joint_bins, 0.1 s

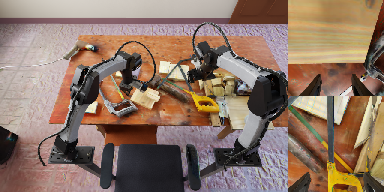R joints 25 108 91 -61 3 11, 370 -235 123, 21 5 -98, 24 -97 0, 85. L joints -35 135 115 -73 4 77, 358 137 34, -9 -2 -100, -93 37 8, 49. Camera -194 34 858, 53 2 -85, 2 -100 -1

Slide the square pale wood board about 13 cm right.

128 128 128 128 128 128 230 128 129 125 132 128 129 130
